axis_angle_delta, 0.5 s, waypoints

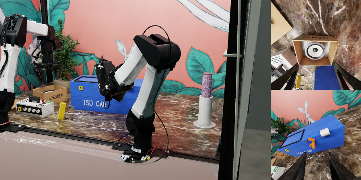R 249 -105 143, 95 17 -26, 4 -90 -43, 53. L 376 326 116, 0 -1 -100, 94 -35 1, 91. Camera -973 -642 518, 90 34 -27, 35 -94 0

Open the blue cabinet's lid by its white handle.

right position: 1.5 -3.3 3.9; rotation: -0.90 0.36 0.24 29.0; gripper: 5.4
left position: 0.0 0.0 0.0; rotation: -0.11 -0.70 -0.70 0.5; gripper: 9.3
